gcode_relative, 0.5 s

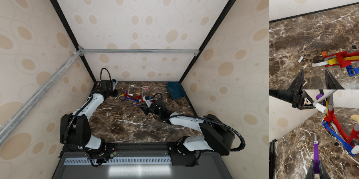R 285 12 171, 43 85 -31, 78 -52 -35, 10. L 429 227 188, 66 -26 -71, -32 -94 5, 38. Camera -55 63 793, 65 -1 -76, -1 -100 1

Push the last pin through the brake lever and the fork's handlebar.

T1 G91 G1 X0.0 Y0.0 Z0.0 A0.0 B0.0 C0.0 S0.0
T2 G91 G1 X12.1 Y25.8 Z-48.2 A5.2 B4.5 C-10.3 S38.4
